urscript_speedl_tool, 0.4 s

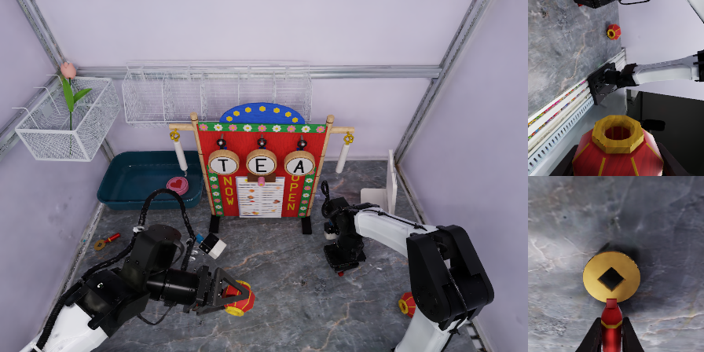R 237 797 343, 1 100 -10, 98 1 21, 14. L -45 569 185, 91 42 -3, 42 -90 -9, 60. Camera 817, 1 75 67, 100 -2 0

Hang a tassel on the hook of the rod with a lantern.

speedl(in_tool([0.014, -0.001, -0.005, 0.01, 0.05, 0.00]), a=5) # right
rq_move(255) # right
speedl(in_tool([0.000, 0.000, 0.000, 0.00, 0.00, 0.00]), a=5) # left
rq_move(124) # left
